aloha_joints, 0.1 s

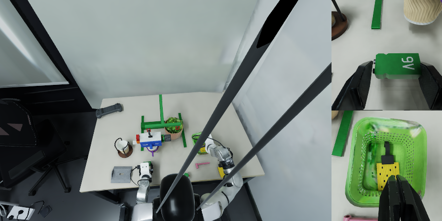R joints -52 -62 20 6 80 72 -22, 364 -237 109, 62 -2 -78, 18 -97 16, 0. L joints 5 9 -1 -40 -13 54 11, 284 153 44, 87 2 -49, 2 -100 0, 53. Camera -59 41 1023, 62 -3 -78, -6 -100 -1
[0.079, 0.149, -0.015, -0.696, -0.223, 0.937, 0.197, 0.64, -0.913, -1.087, 0.347, 0.101, 1.395, 1.262, -0.392, 0.00]

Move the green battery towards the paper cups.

[0.032, 0.225, -0.051, -0.651, -0.247, 0.933, 0.094, 0.14, -0.913, -1.087, 0.347, 0.101, 1.395, 1.262, -0.392, 0.00]
